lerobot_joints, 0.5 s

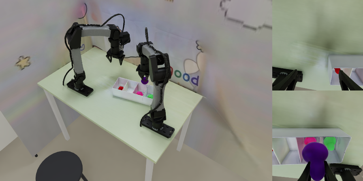R joints 46 95 79 -76 1 34, 199 -101 143, -1 -3 -100, 22 -97 2, 24. L joints -33 93 80 -78 0 -44, 233 156 152, -2 1 -100, 18 -98 -1, 76. Camera -690 -594 1057, 60 38 -71, 53 -85 0
{"right_j1.pos": 46.5, "right_j2.pos": 94.6, "right_j3.pos": 79.5, "right_j4.pos": -76.2, "right_j5.pos": 0.6, "right_j6.pos": 33.9, "right_grip.pos": 25, "left_j1.pos": -33.2, "left_j2.pos": 92.8, "left_j3.pos": 79.7, "left_j4.pos": -78.2, "left_j5.pos": 0.2, "left_j6.pos": -43.9, "left_grip.pos": 81}

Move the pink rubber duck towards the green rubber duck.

{"right_j1.pos": 58.2, "right_j2.pos": 100.3, "right_j3.pos": 85.4, "right_j4.pos": -77.7, "right_j5.pos": 1.8, "right_j6.pos": 47.6, "right_grip.pos": 21, "left_j1.pos": -32.9, "left_j2.pos": 93.3, "left_j3.pos": 79.8, "left_j4.pos": -77.0, "left_j5.pos": 0.5, "left_j6.pos": -43.5, "left_grip.pos": 81}
